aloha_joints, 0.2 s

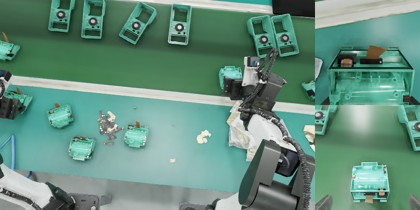R joints -15 103 52 13 -18 -13, 461 -302 91, 80 11 -59, 12 -99 -1, 94. L joints 46 111 75 -45 17 54, 303 472 50, 31 -9 -95, -18 -98 4, 72. Camera 66 -42 865, 33 2 -94, 9 -100 1
[0.795, 1.933, 1.310, -0.790, 0.290, 0.949, 0.77, -0.265, 1.796, 0.905, 0.221, -0.320, -0.226, 0.99]

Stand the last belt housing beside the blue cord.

[0.840, 1.841, 1.193, -0.715, 0.309, 1.012, 0.70, -0.265, 1.796, 0.905, 0.221, -0.320, -0.226, 1.00]
